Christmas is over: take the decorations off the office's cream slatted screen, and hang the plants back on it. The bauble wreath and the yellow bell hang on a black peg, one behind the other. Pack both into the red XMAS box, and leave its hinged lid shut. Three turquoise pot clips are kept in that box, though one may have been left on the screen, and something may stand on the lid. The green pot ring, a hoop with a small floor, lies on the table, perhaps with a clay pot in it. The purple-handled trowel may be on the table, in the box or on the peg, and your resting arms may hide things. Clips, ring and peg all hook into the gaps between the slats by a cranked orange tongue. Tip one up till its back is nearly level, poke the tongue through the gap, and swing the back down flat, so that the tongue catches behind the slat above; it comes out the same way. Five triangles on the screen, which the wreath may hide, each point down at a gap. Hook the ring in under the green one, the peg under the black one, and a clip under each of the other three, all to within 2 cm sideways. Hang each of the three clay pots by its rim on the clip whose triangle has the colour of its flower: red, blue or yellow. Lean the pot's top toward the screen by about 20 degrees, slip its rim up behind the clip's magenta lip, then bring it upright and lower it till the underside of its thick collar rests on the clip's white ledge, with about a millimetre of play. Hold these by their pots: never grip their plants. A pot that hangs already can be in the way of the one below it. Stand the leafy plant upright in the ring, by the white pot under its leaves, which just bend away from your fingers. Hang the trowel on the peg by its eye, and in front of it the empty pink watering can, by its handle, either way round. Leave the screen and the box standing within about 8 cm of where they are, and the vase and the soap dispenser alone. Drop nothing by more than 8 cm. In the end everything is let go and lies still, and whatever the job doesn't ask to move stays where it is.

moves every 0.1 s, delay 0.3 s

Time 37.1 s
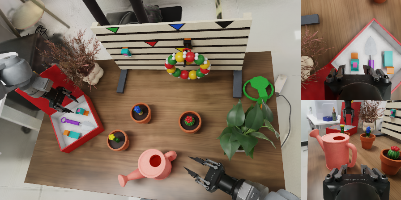C562 R481696274421537549553500585035e590604197 L367698336514599496471500404047e326573271

L500512498
L500510498
L500508499500499500500
L500507499
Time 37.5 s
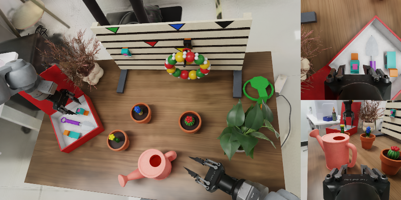C562 R481696274421537549553500585035e590604197 L368703336514599496471500404047e327574273

L499506499
L499506499
L499507500
L499505500499500500460
